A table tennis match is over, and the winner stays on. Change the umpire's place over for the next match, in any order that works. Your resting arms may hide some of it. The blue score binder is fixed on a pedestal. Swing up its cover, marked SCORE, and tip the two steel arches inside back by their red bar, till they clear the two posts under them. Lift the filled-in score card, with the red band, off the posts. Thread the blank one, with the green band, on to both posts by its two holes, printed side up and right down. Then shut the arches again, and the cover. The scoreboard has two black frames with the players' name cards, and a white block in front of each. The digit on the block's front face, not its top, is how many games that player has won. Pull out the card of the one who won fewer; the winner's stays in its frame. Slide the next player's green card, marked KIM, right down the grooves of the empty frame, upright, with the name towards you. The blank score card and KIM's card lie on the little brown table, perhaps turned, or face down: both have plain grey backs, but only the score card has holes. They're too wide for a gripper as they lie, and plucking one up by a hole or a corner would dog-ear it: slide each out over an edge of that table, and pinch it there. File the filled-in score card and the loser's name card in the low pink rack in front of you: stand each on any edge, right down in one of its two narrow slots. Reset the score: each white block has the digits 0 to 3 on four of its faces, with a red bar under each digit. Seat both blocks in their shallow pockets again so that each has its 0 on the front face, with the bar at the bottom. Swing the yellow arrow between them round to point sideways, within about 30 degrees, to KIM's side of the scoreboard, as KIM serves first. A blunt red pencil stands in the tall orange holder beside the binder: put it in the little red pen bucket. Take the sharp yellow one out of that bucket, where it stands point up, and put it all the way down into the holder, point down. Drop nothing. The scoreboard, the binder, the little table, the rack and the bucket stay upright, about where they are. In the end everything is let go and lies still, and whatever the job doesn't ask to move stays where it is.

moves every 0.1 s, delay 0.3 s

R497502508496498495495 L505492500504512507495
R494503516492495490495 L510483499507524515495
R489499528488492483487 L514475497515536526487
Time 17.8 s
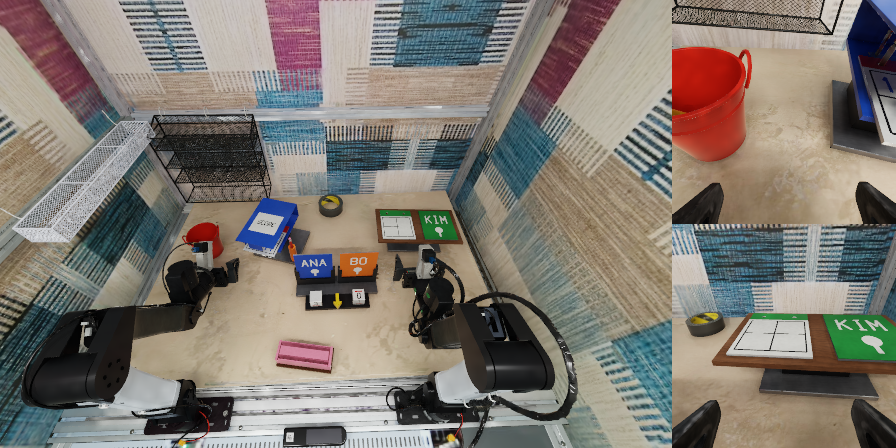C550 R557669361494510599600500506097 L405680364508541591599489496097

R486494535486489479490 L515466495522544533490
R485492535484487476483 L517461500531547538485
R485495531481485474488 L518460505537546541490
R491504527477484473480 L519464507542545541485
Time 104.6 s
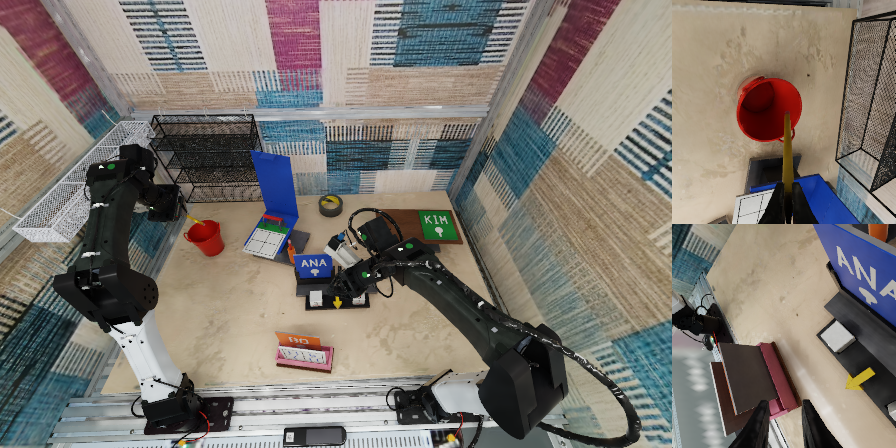C550 R495653325426568498550557565025 L385641380502591542502458591007

R521488530467519509500 L587461496516522488494
R521488530467519509500 L586464498517520488494
R522487530466519509500 L585471501516518487494
R521486531467519510505 L585479499513517487494
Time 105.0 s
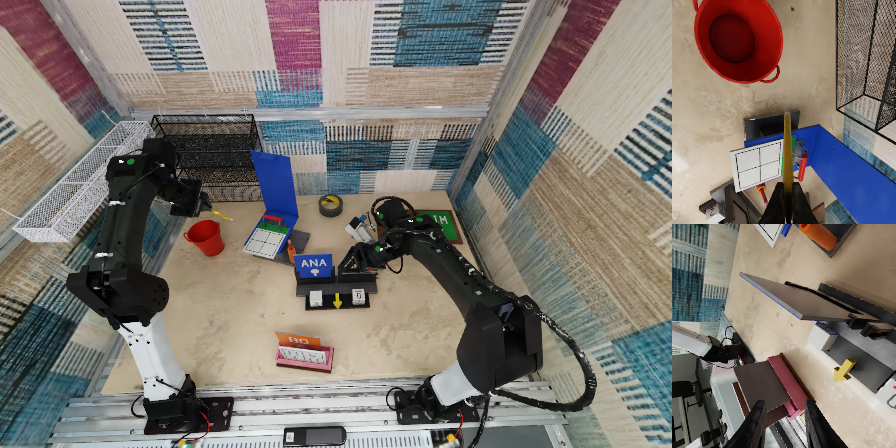C550 R504650340421561496557577529029 L411636380522587544520452586007

R522486531466519511505 L584481497513516487494
R522486530467520511500 L584479493514515487494
R522485531466520512500 L583475490514515486494
R522484532468520513500 L583474494515514485494
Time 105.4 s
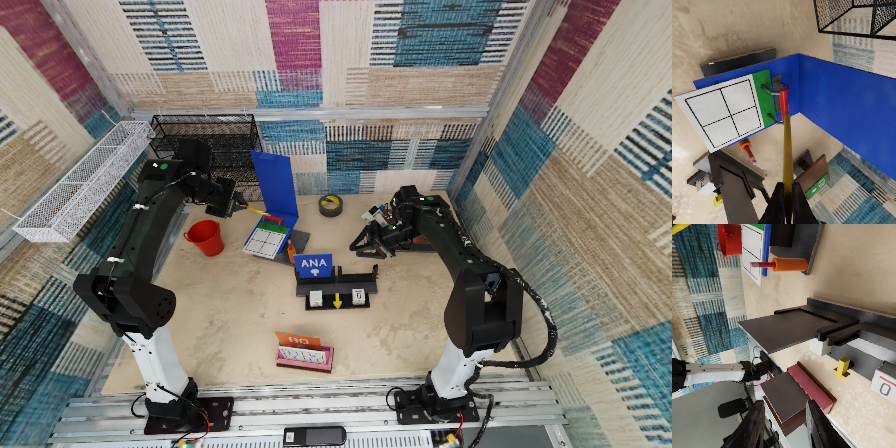C550 R511648352417555497555583499033 L436635380538582544530445578007

R522483533469520513500 L582477499515513484494
R522485534468520514500 L583475501515513483494
R522486535468520514500 L584470503516513481494
R523489535467520516500 L581474506514513481494
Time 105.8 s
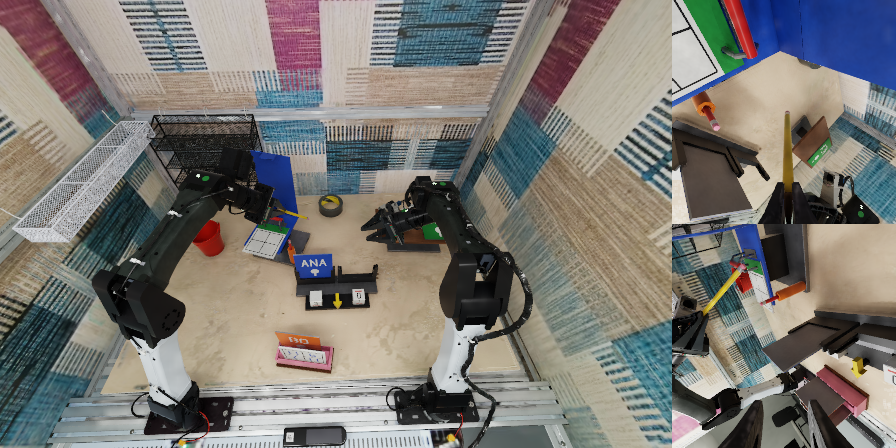C550 R519645365412548502544583466034 L463637377553574541536437568007

R524491535466521516500 L576481507511512482494
R519494537470519516500 L558484506509510485494
R513495539475517515500 L542483503508507488494
R493498527485511511500 L523478502507504491494
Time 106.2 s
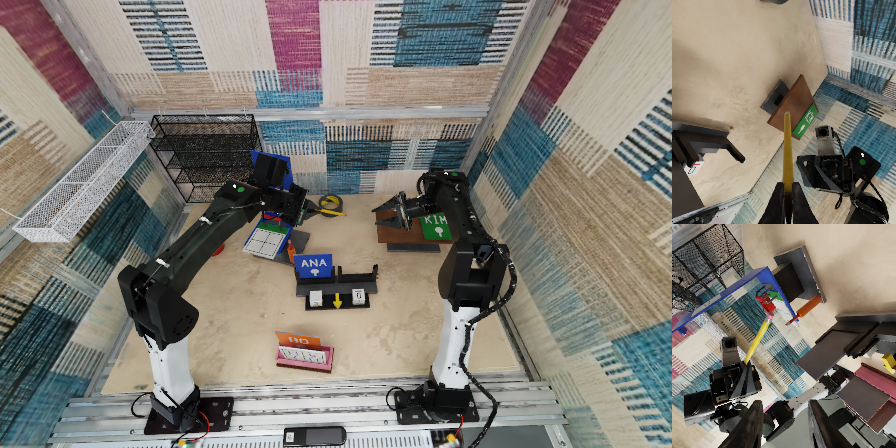C550 R528642379408539511523573435034 L492635376570561538535425556007

R478501516492505506500 L511475503507502493494
R475502505496502504500 L503476504506501494494
R475492499 L499480504506500496494
R486484498503500502500 L499483504505500496494
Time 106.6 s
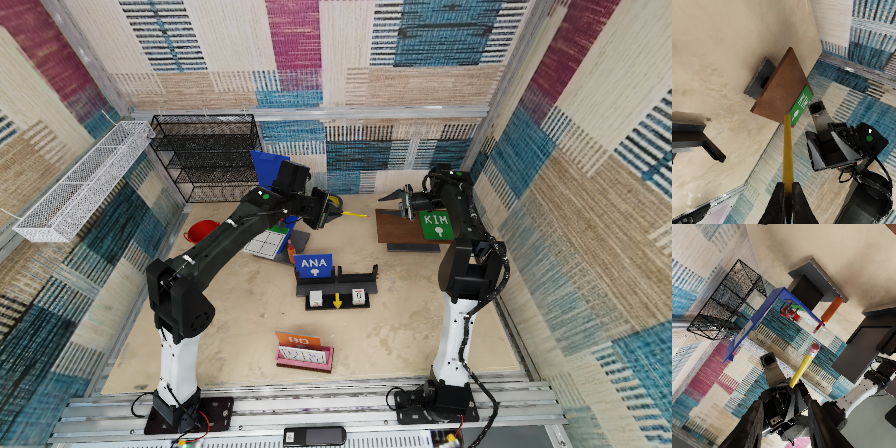C550 R530643387407534517507560420034 L502637376575556535534422553007

R497481501505501501500 L499483504505500496494
R502483502505501502500 L499483504505500496494
R504484502505500502500 L499483503505500496494
R504485501504500502500 L499484503504500496494
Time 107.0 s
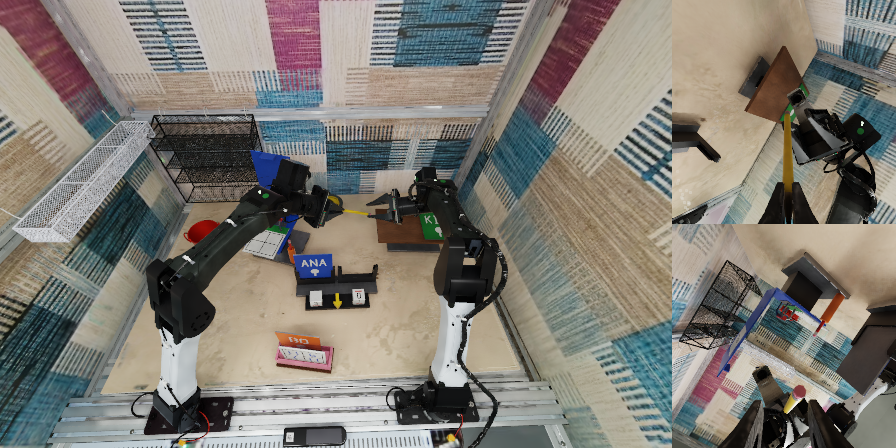C550 R522646387407533515506556417034 L502635376576555535533421551007

R504485500504500502500 L499485502504500497494
R503488500503500502500 L499487500503500497494
R503489499502500502500 L500487500503501497494
R503489499502500502500 L499487500503501498494
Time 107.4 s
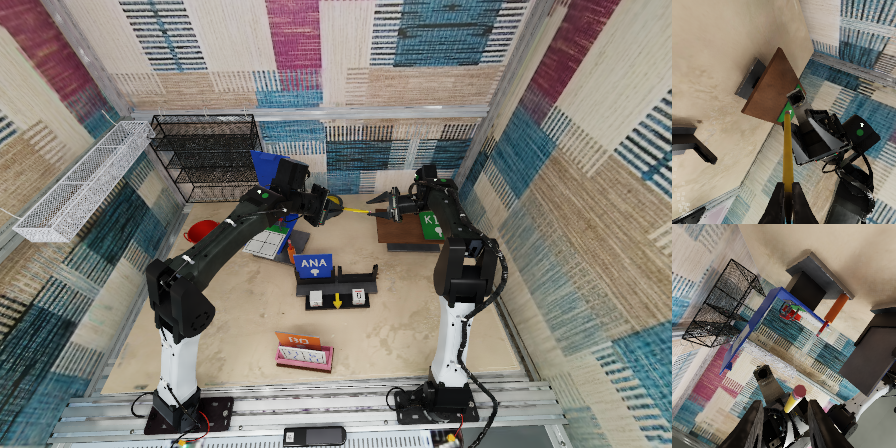C550 R522645388407532516506557418034 L502635377576553536532420551007

R503489499502500502500 L499487500503501498494
R503489499502500502500 L499487500503500498494
R503489499502500502500 L499488500503500498494
R502489499 L499488500503500498494
R501491498 L499488500503500498494
R500493498 L499488500503500498494
R499494498 L499488500503500498494
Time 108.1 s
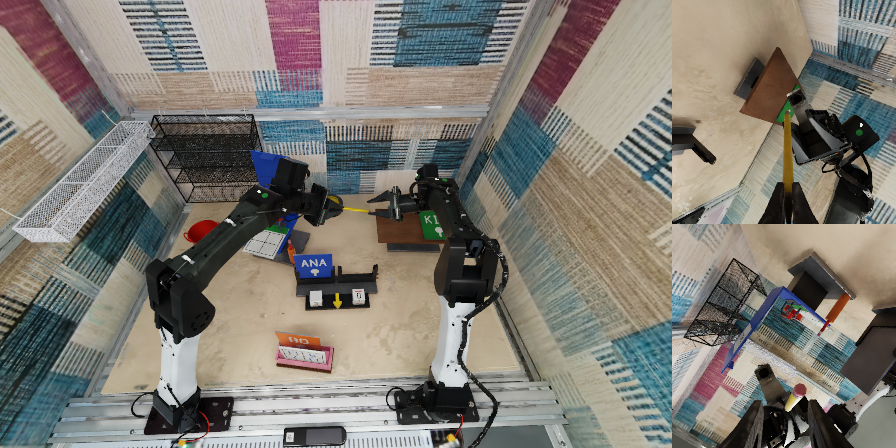C550 R523644388406531516505558419034 L502634377577553536532420550007

R500494498 L499489500503500498494
R500495498 L499489499
R500495498 L499490499
R500495498 L499492498
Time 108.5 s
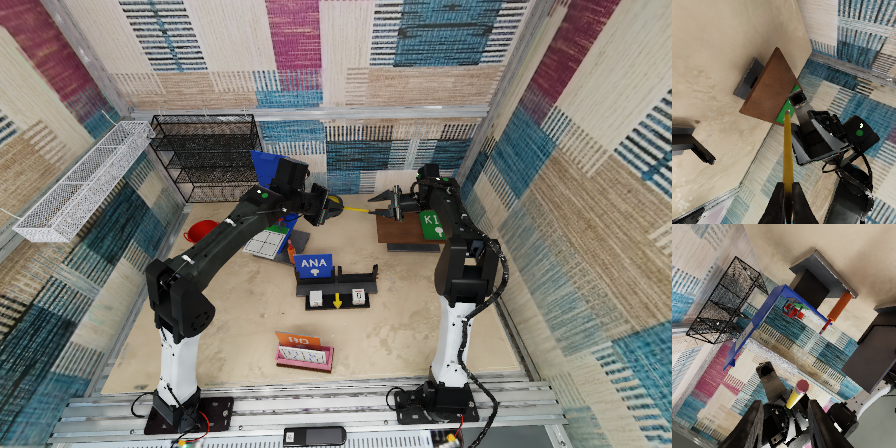C550 R523644388406531516505558419034 L503634377577552537531419550007

R500495498 L499492498
R500495498 L498492498
R500495498 L498492498
R500495498 L498492498
R500495498 L498492498
R500495498 L498492498
R500496499 L499492498
R499496499 L499492498
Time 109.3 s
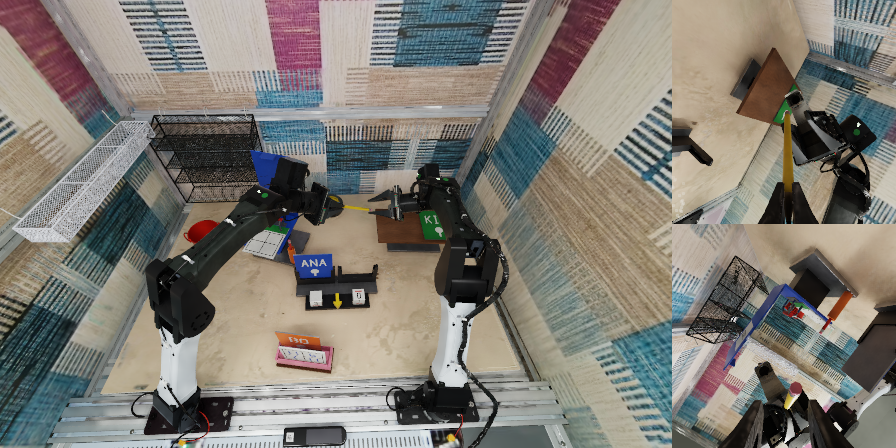C550 R523644388406531516505558419034 L503633378577552537531419549007

R500497499 L499492498
R500497499 L499492498
R495500500501502498500 L499492498
R491503500500504497500 L499493498
R488507500499505497500 L499493498
R487510503499506496500 L499493498
R487511505499505496500 L499493498
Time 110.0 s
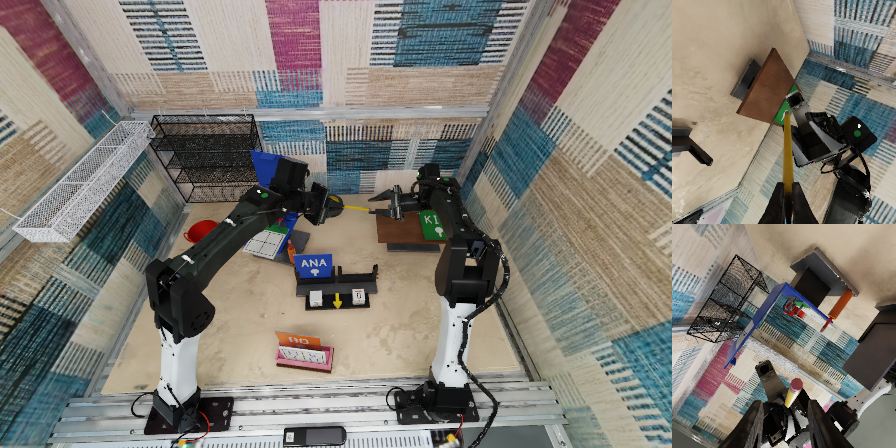C550 R523643388406530517504558418034 L503633378577552537531419549007

R489513505499505496500 L499493498
R492512503499504497500 L499493498
R494511501499503497500 L499493498
R495508502499503497500 L499494498
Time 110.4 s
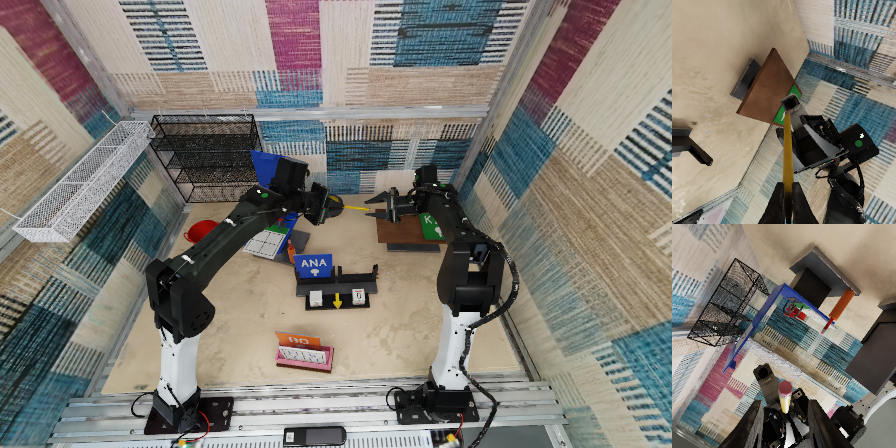C550 R520644386407532519502556417034 L503633378577552537531419549007

R496506503500502497500 L499497499
R498505504501501498500
R500504506502501499500
R500504505
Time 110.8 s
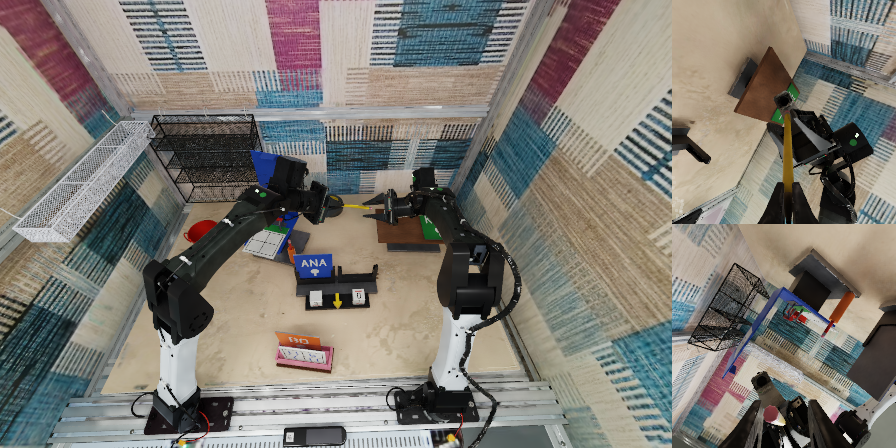C550 R519645386408533521500555416034 L502631377577551538530418548007

R500504505
R498504504
R498505504
R498505504
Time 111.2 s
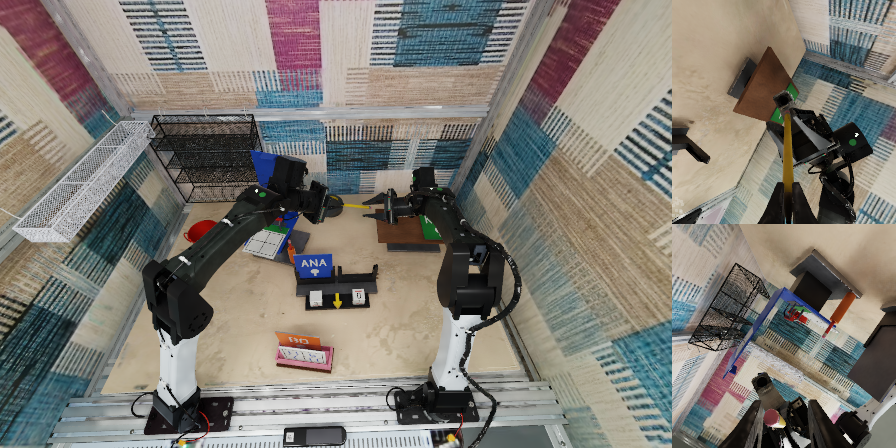C550 R519645387408532521500556417034 L502631377578551538530418548007

R498505504
R498505503
R498505503
R498505503
R498505503
R498505503
R499505503
R500506502
R500506502
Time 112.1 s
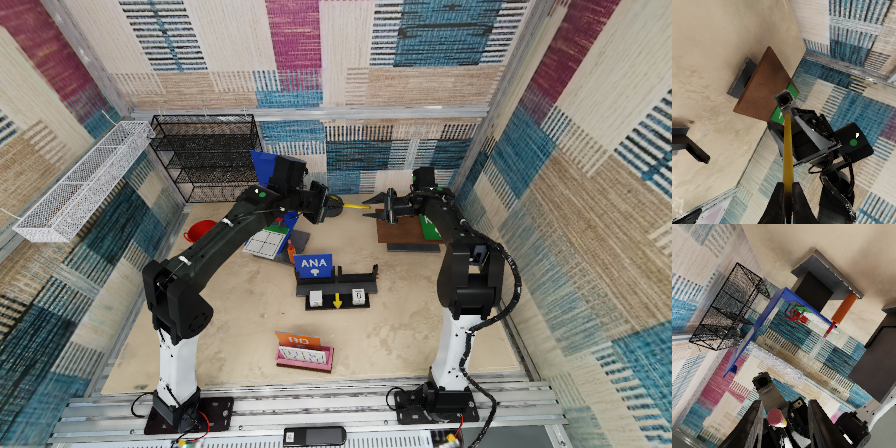C550 R519645387408532522500556417034 L502631377578551538530418548007

R500506501
R500507501
R500507501
R500506501
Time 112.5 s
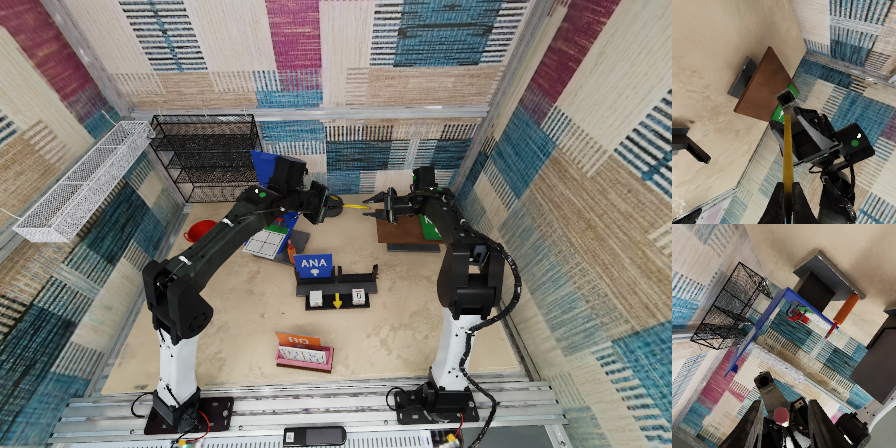C550 R519644388408532522500557418034 L502631377578551538530418548007

R500507501
R500507501
R500507501
R500507501
R500507501
R500506501
R500506500
R499505500
R499505500
R499504500
R499503500
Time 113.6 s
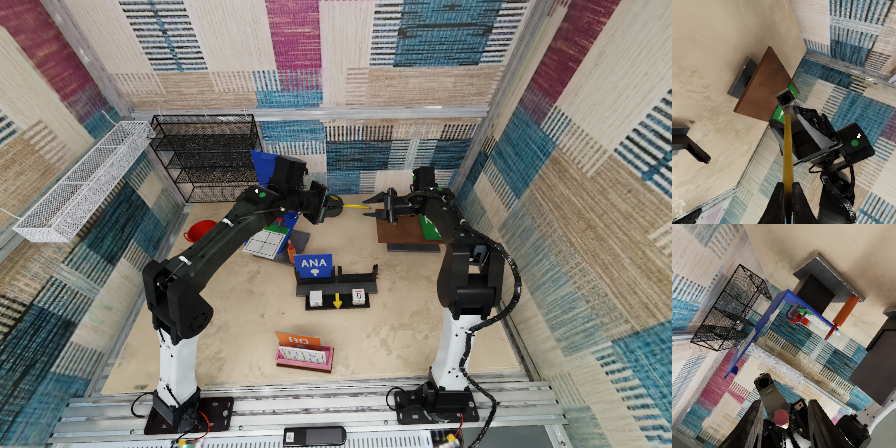C550 R519645388408533522500557418034 L502631377578551538530418548007

R499504500499499500465
R499503500499499500465
R499503500499499500485
R499503500498499500493
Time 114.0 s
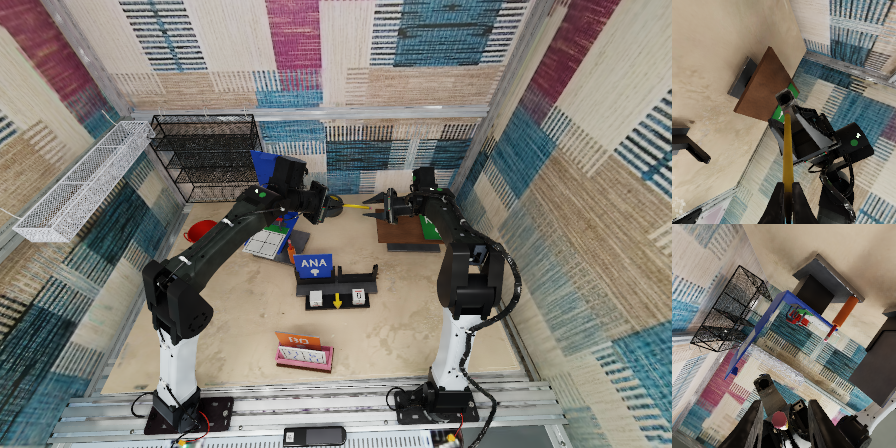C550 R519645388408533523500557418024 L502631377578551538530418548007

R499503500498499500493
R499503500498499500493
R499503500 L500499501500500500526
R499503500 L500499501500500500526
R499503500 L500499501500500500519
R499504500
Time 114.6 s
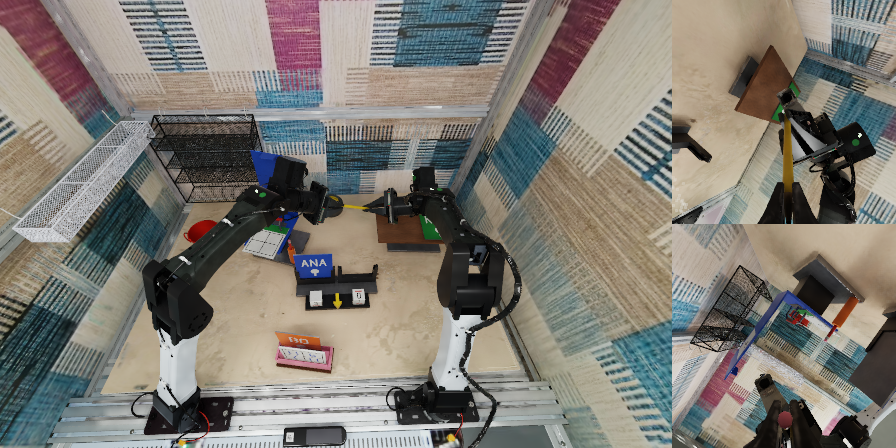C550 R519645388408533523500557418007 L502632377578551537530418549012

R499503500
hold
L487492493500500501500
L473485487500500502500
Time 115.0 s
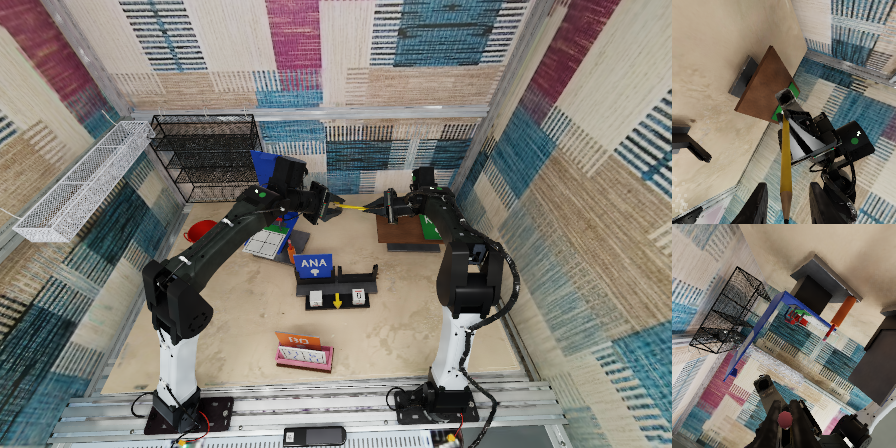C550 R519646388408533522501556417007 L502632377578551537530418549031

L457482482503499510500
L448481480505498519500
R495504498511494497493 L452506482506502534500
R491506495521488494493 L457532485506504547500
R488504494536481489493 L458562488505508557500
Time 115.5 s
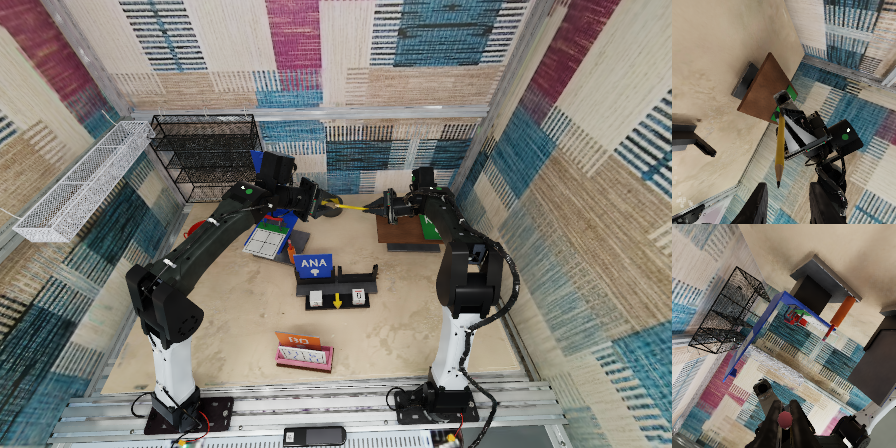C550 R519646388408534521501555417007 L492624375574552541532418546031

R488501494548477486493 L456590493503510564500
R489495493555474485493 L453594486502514567500
R490493492559473484493 L447579480504516567500
R491490491560472485493 L448566484508518561500
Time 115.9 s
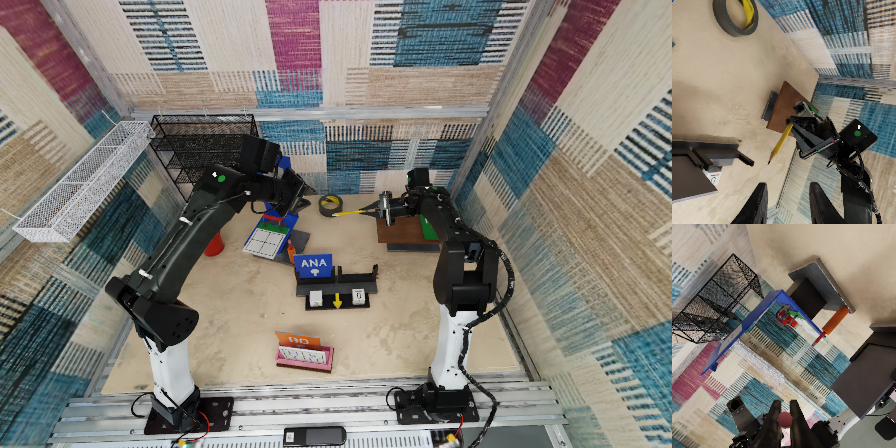C550 R516647387408535518514571431007 L481622373556567549559426534031

R491489488561472486493 L452551490512519553500
R490491487561471486493 L460540500512515539500
R489493485560470487493 L469535510511511528500
R488490484561469488493 L482534514506507517500
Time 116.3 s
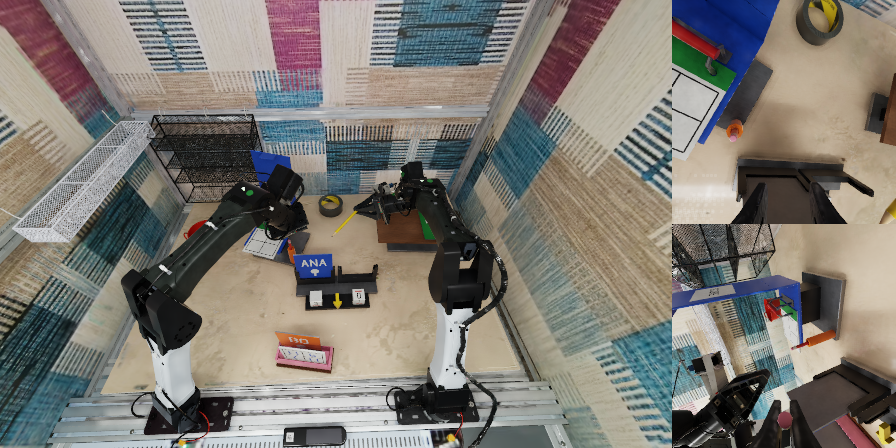C550 R512643385408538514536592487007 L469648367517588544594472520031

R488490483561468489493 L490535512501504511500
R488487481561468489493 L494523509500502507500
R489482479562468489493 L495519506499501506500
R490480479559471489493 L497519502498500507500
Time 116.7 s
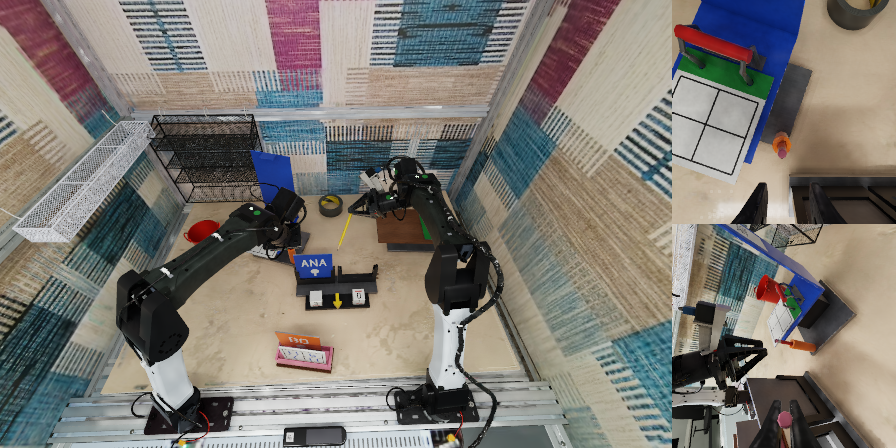C550 R506641380409541508538573557007 L461659368501587550600495506031

R491479479555473490493 L498519499497500506500
R495480481541480492493 L498519499497500506500
R498483483529486494493 L497519498496500506500
R502487487517493496493 L497519498496500506500
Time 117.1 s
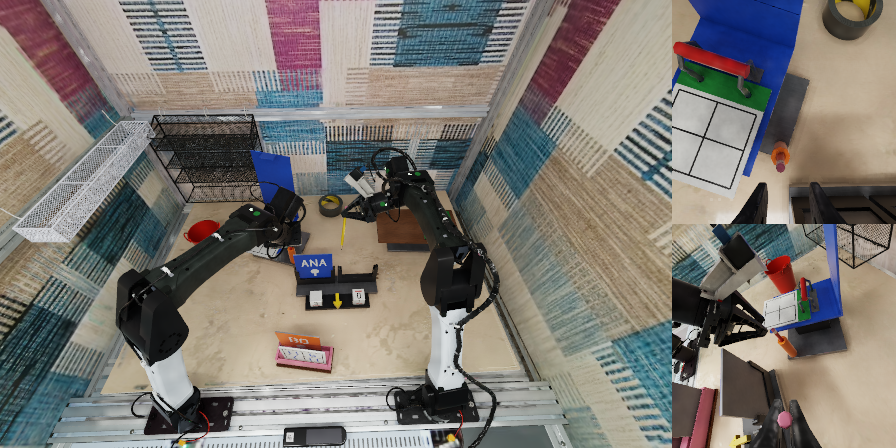C550 R502640377411545505521533592007 L461658370502585553600494506031

R503488491510497498493 L497520498496500507500
R504487493506499499493 L497520497496500507500
R504486496504500500493 L497520497496500507500
R504486496503501501493 L496519498496500506500
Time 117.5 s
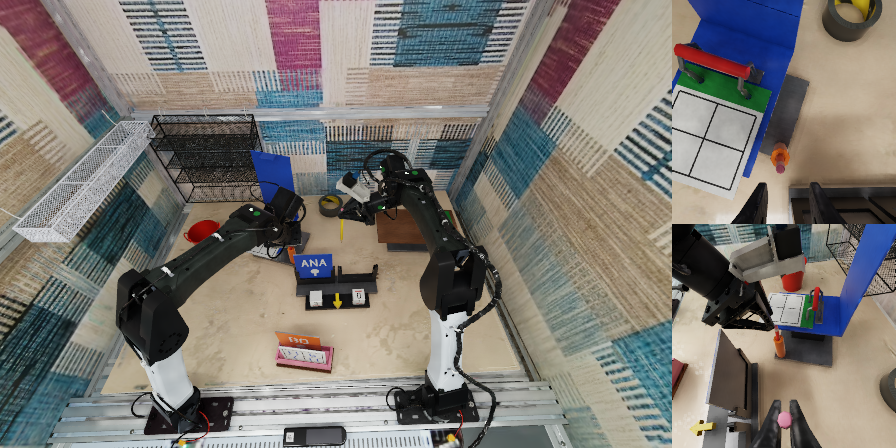C550 R500638374413548504508505600007 L461658370502585553600494506031

R504486496 L496519498496500506500
R503487495 L497520498496500506500
R503487495 L498519497496500506500
R503487495 L498520497496500506500
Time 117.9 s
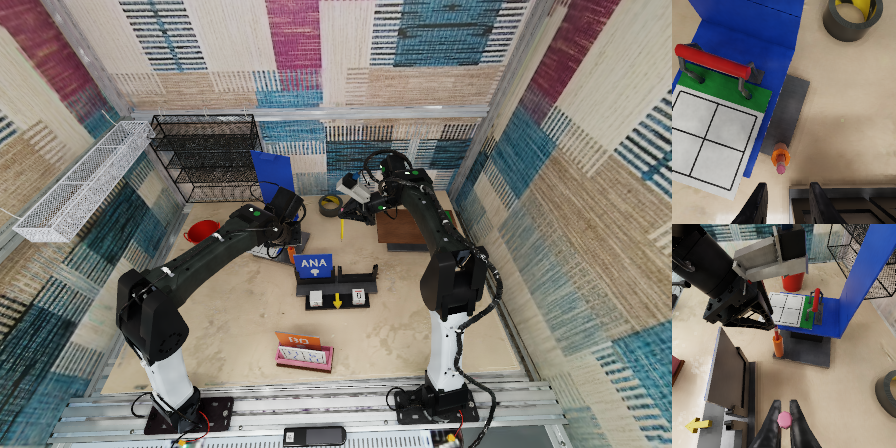C550 R500638374413548505506502600007 L461658370502585553600494506031

R504487495 L497520497496500506500
R503487494 L497519498496500506500
R503487494 L497520498496500506500
R503487494 L497520497496500506500
R504487495 L497520497496500506500
R504487494 L497520497496500506500
R503489495 L497520497496500506500
R502491495 L497520497496500506500
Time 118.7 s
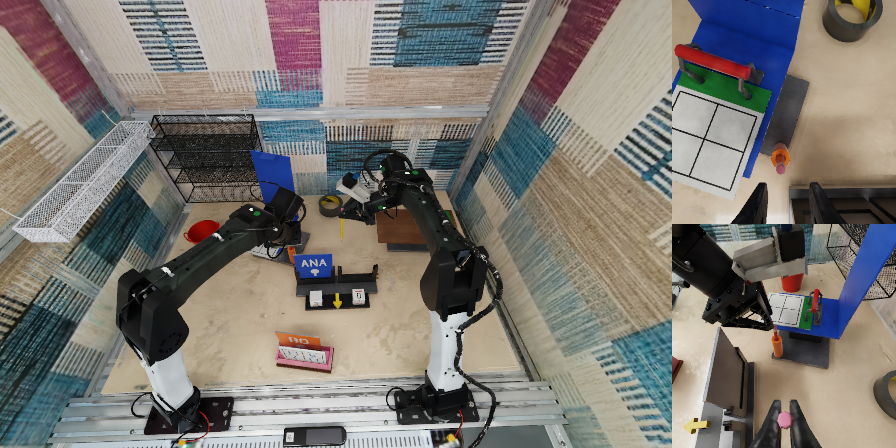C550 R500637374412548505506501600007 L461658370502585553600494506031

R502492495 L496519497496500506500
R502492495 L497514497497500505500
R502492496 L498507498498500503500
R503492496 L499502498
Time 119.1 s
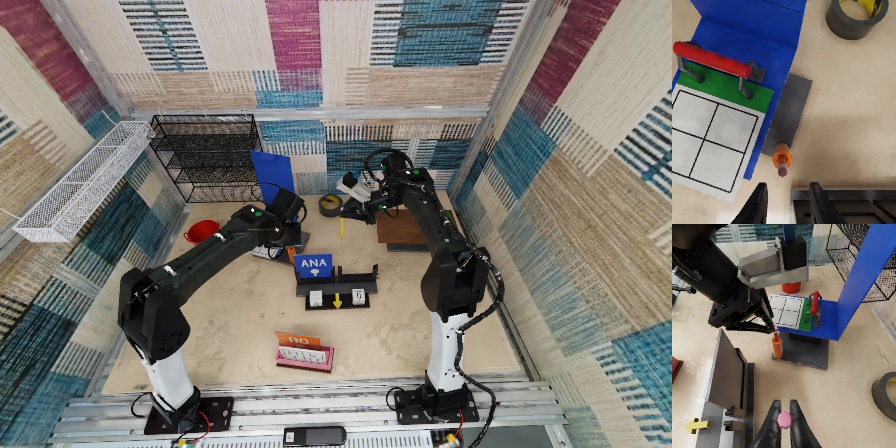C550 R500636374412548505506500600007 L460661370499586551600497506031

R503492496 L499501498
R503492496 L499501498
R502492495 L499501497
R502492495 L499501497
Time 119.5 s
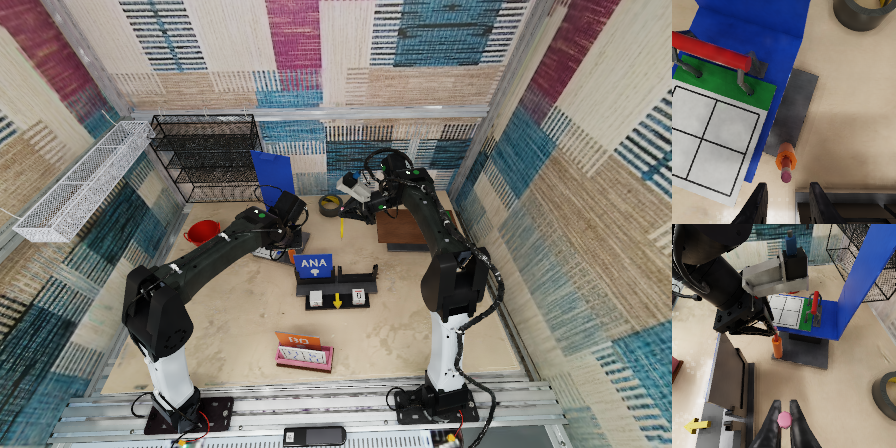C550 R500636374412548505506500600007 L460663370498586551600499507031

R502492495 L500501498
R502492495 L500501498
R502492495 L499501497
R502493496 L500501497
R501495498 L500501497
L500501498
L499501498
L499501498
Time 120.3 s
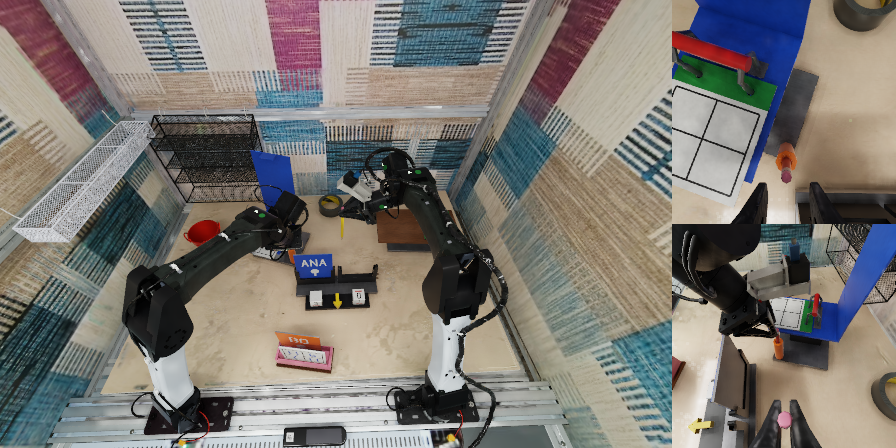C550 R500634372412548506507500600007 L460663370498586551600499507031

R500502501 L499501498
L499506501
L499510503
L499512505499501501500
L500510505
L500509504
L499508504
